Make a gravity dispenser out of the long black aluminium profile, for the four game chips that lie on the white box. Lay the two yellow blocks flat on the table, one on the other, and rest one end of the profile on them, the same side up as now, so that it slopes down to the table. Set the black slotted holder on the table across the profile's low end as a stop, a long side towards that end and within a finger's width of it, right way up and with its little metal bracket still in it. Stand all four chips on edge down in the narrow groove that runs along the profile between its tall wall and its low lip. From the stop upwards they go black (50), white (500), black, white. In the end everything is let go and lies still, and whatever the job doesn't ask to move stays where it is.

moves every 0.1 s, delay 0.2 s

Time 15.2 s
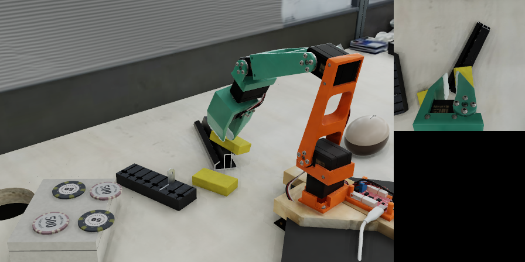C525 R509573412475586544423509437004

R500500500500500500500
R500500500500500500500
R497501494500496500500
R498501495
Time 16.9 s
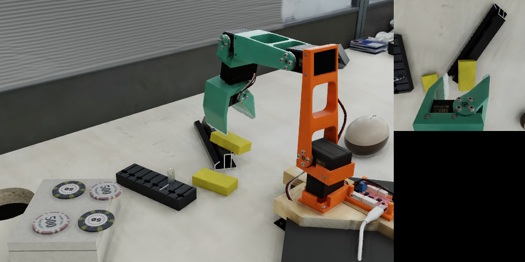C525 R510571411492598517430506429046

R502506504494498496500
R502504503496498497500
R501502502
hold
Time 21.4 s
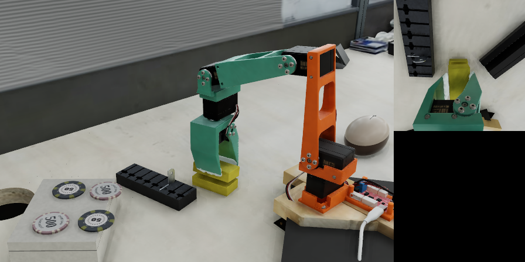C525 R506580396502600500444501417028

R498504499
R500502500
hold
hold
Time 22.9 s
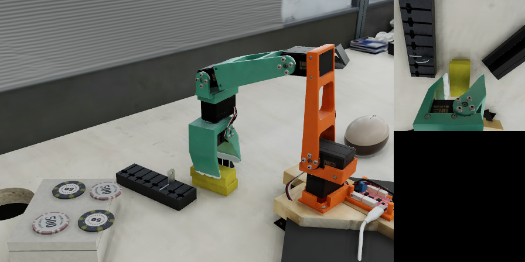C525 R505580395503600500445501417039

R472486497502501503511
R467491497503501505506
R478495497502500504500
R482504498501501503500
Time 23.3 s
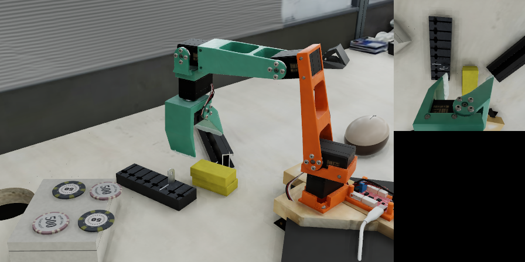C525 R496572394498600503444501417052

R481510498501502502500
R482510498501502502500
R485507498501502503500
R492503499
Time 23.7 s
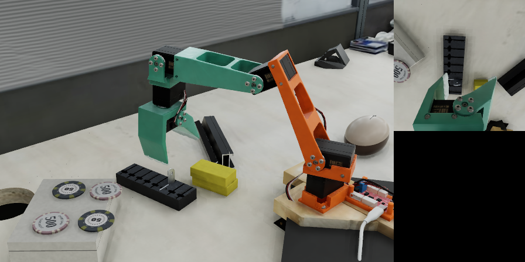C525 R488575393495600504443501418053

R495504499
R494506499500501501500
R495507499
R494505499
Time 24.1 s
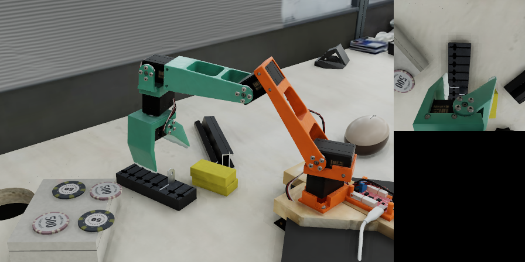C525 R485577392495600504441500419053

R495504499500501501500
R495504499
R495505499
R496502499
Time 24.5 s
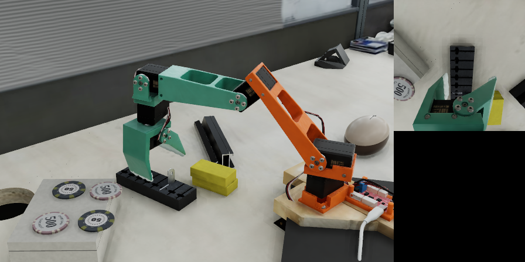C525 R483580392495600504440500420053

R497500500
R498498500
hold
hold
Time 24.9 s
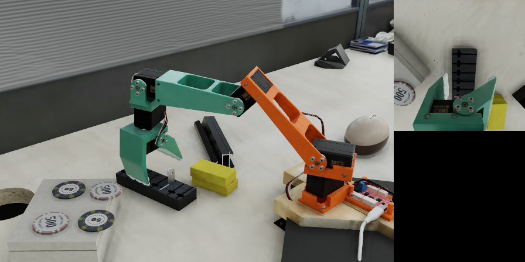C525 R482581392494600504440500420053

hold
hold
hold
hold
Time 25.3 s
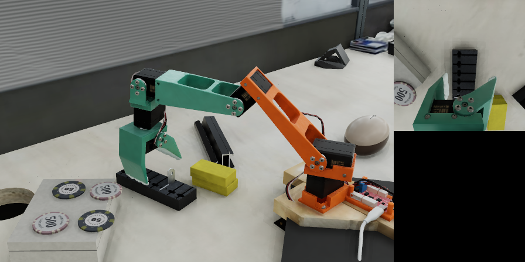C525 R482581392493600505440500420053

R501503499499501498500
R501506499498502496500
R501509499
R500511500500500500500
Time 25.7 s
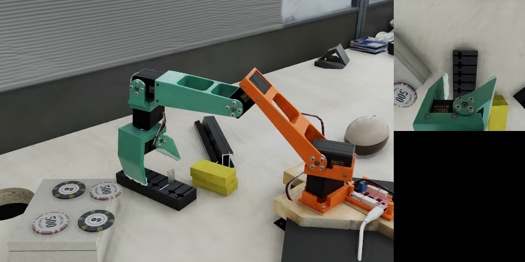C525 R481582392494600504439500421053

R502509502500501500500
R504505505500503500500
R503501505
R503501504
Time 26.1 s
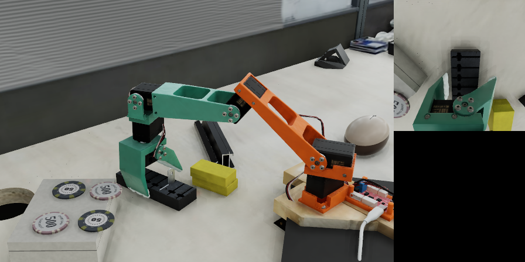C525 R482586392497600503439501421053

R502500504500502500460
R502499503500502500460
R501499502500501500460
R501500502500501500464
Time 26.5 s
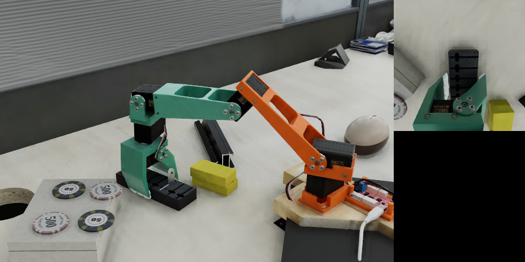C525 R483587392497600503438500422040

R501500502500501500464
R501499502500501500464
R501492501
R500485501501500501490
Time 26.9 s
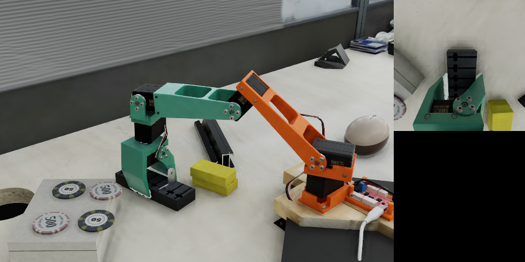C525 R483587393497600503438500422038

R502478503502492502490
R506473505502484502490
R516477510502486500490
R523482514501492499490
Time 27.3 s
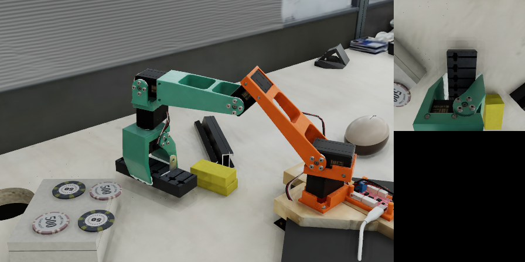C525 R483580394495600504443500418038

R517490510500497498490
R517493511500500499490
R526494516499502497490
R519495512
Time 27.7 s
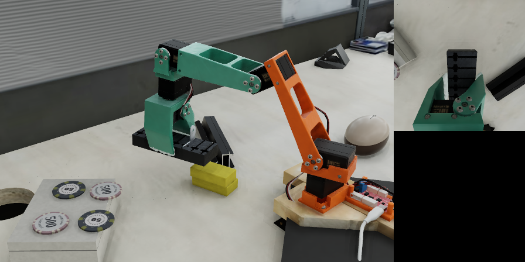C525 R491573399495600505450502413038

R518497511500504499490
R525497516500506499490
R518498512501505500490
R518499511501505500490
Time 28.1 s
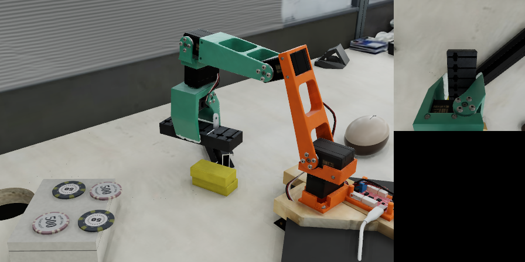C525 R500571405498600505444503417038

R526499517501508500490
R519499513500506500490
R517501512500505499490
R525502516499508499490
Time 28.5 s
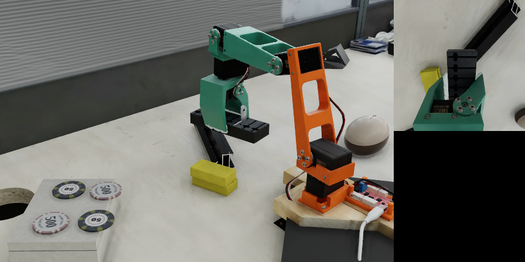C525 R510571411499600505435503424038

R518501512500506500490
R517502513502504500490
R525503519502505500490
R519502514501504500490
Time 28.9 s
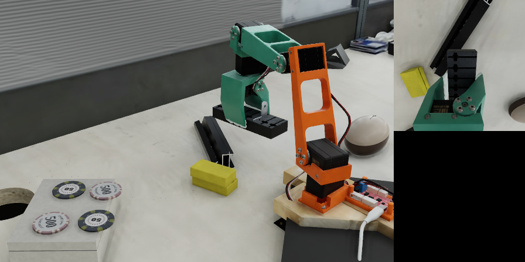C525 R518571416500600505427503432038

R517504513502501500490
R524507517502501499490
R518505512
R514508510501496499490
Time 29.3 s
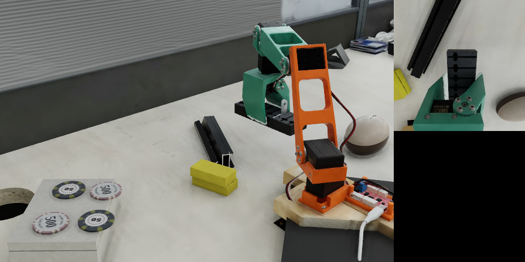C525 R527573423501600507423505437038

R517513512500493499490
R517514511499495499490
R508506506501497499490
R503507503500494499490
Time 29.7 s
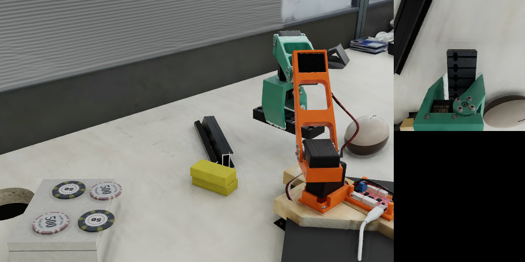C525 R535578427502600507425506434038

R502512502498491499490
R503512502498492499490
R503509503499493500490
R502507504500495500490
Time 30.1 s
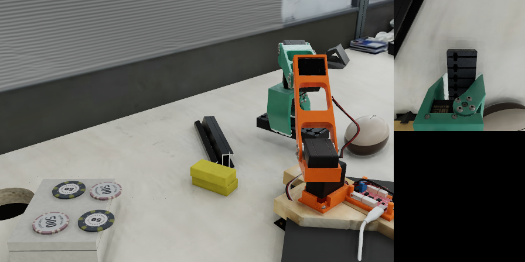C525 R536581428502600505431505428038

R501504502500496500490
R501504501
R500506500
R500508500
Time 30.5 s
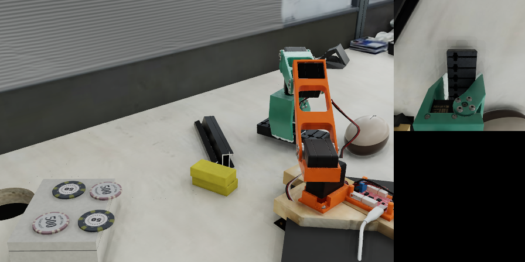C525 R537584429502600505435505425038

R500507499
R500503500
hold
hold
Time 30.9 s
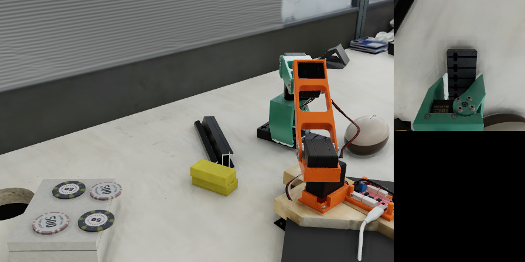C525 R537586429502600505435505425038

hold
R500501500500499500514
R500501499499499500512
R500501499499499500510
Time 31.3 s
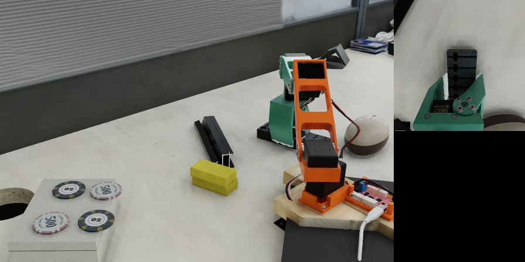C525 R537586429502600505435505424038

hold
hold
hold
hold
